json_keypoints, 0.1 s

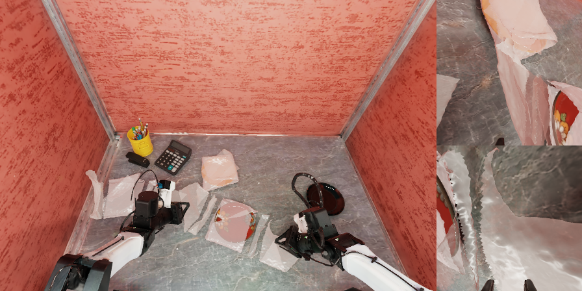R 204 -162 45, 25 53 -81, -35 -73 -59, 23. L 324 173 81, 63 -58 -52, -28 -79 54, 15. Camera -64 66 870, 65 -1 -76, 0 -100 2
{"right": {"points": [173.9, -225.6, 142.3, 212.1, -145.8, 58.3, 196.7, -177.3, 32.6]}, "left": {"points": [248.8, 242.4, 143.6, 319.2, 159.0, 90.6, 329.1, 186.7, 71.7]}}

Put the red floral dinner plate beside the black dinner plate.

{"right": {"points": [185.2, -208.1, 145.7, 227.6, -119.3, 73.5, 213.6, -148.1, 43.3]}, "left": {"points": [248.8, 242.4, 143.6, 321.3, 164.9, 86.6, 326.9, 180.8, 75.8]}}
